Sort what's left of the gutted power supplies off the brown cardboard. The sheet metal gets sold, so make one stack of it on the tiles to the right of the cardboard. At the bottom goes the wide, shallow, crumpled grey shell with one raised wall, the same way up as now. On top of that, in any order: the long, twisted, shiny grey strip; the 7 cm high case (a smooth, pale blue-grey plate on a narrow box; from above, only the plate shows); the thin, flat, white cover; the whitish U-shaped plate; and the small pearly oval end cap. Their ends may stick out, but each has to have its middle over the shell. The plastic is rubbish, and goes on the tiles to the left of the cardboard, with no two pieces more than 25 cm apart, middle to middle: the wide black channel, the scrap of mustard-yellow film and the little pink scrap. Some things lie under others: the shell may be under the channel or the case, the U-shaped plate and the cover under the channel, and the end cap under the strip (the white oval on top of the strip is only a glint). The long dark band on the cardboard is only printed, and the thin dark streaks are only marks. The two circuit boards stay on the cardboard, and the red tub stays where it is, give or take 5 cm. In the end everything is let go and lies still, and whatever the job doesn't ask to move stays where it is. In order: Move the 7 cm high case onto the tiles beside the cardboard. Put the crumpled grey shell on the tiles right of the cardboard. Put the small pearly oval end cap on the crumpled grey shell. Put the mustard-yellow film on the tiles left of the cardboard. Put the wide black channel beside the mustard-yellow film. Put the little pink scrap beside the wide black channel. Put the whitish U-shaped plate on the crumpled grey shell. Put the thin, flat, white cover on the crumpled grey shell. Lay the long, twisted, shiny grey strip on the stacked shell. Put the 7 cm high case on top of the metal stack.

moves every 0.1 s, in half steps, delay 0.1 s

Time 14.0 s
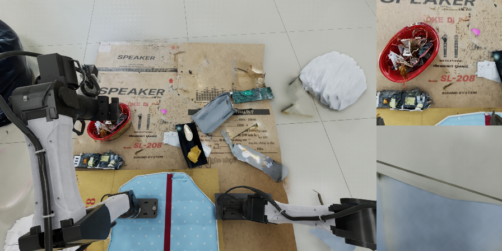C567 R658704240515598515538508408091 L436631319500591541600499501092

R531422487505500485500
R539398479506500481500
R533378486503500480500
R526366497500500477500
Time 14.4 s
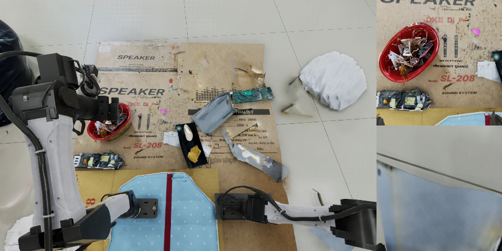C567 R657698240511598518537513408091 L436631319500591541600499501092

R510368539500498477500
R495378574503496478500
R478406621505496485500
R462438654511496494500
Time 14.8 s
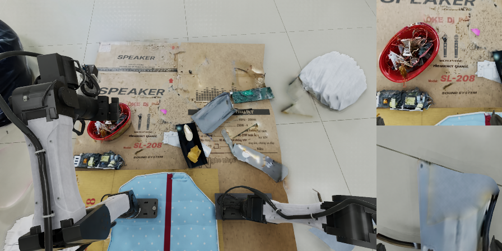C567 R656684245515597519540511409091 L436631319500591541600499501092

R451460664513498500489
R449464663515502499489
R443458659516504496487
R442452657519504493491
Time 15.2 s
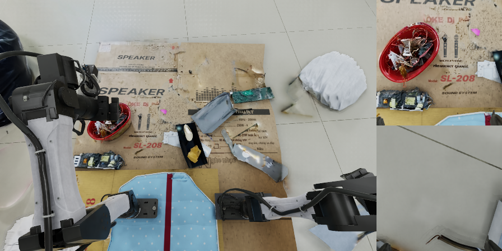C567 R646682273509597524546517413078 L436631319500591541600499501092

R434450654521502493487
R427452652521502494491
R414456644523502494487
R403460637524502496490
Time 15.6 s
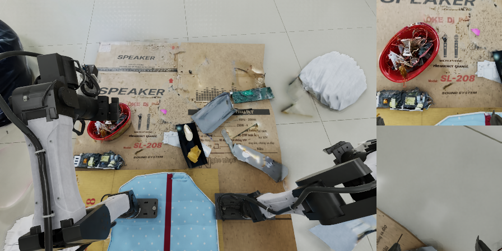C567 R634679298508595531552522417061 L436631319500591541600499501092

R387468624523502500486
R382472615523502500490
R370482600522502503488
R364488588522502503492
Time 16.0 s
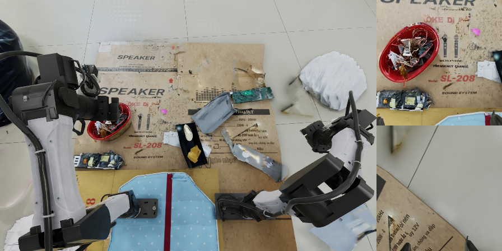C567 R613679319506592540557530423043 L436631319500591541600499501092

R360496572520504503492
R359502562516506503495
R358510549513508502500
R361514544513510502500
